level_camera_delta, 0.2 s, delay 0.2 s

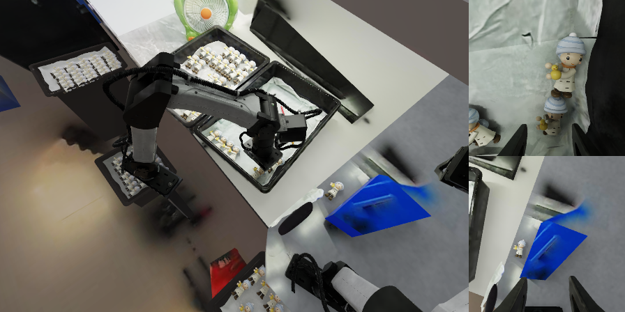R 424 401 154, 24 89 40, 85 1 -53, 43. L 89 648 287, 8 100 -6, 64 -9 -76, 46. Camera 715, 0 90 43, 100 0 0

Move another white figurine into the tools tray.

R500500500500500500499 L500511494498500503501
